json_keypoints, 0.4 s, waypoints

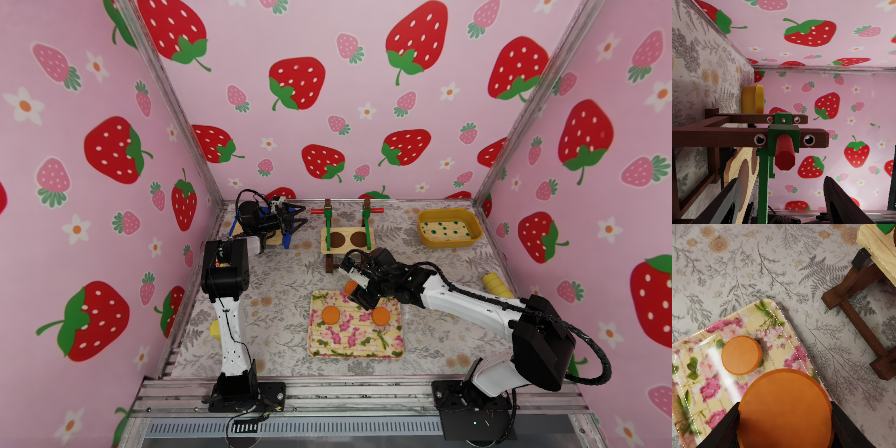R 256 3 131, 31 52 -79, 85 -52 -1, 59. L 527 178 170, 33 -95 0, 1 0 100, 62. Camera -116 63 893, 64 0 -77, -1 -100 0
{"right": {"points": [218.8, -59.5, 226.7, 222.3, 23.8, 131.8, 290.0, -17.5, 131.2]}, "left": {"points": [488.4, 291.9, 170.1, 528.0, 178.4, 210.6, 526.8, 178.3, 128.7]}}

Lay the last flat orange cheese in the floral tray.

{"right": {"points": [120.6, -65.3, 157.3, 153.5, 18.9, 72.0, 201.6, -25.0, 72.0]}, "left": {"points": [488.0, 293.0, 170.9, 527.0, 179.4, 211.5, 525.8, 179.2, 129.7]}}
